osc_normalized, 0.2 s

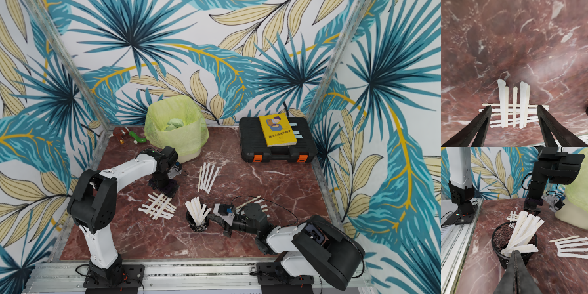R 174 -36 106, 27 94 -22, 96 -27 3, 0. L 313 165 36, -3 3 -100, -52 -85 -1, 74. Camera -95 -62 877, 62 -2 -79, -2 -100 1

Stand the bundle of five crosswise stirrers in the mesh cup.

[0.000, -0.001, -0.002, 0.000, 0.000, 0.000, 1.00, -0.002, 0.004, -0.054, 0.003, -0.004, 0.000, -0.64]
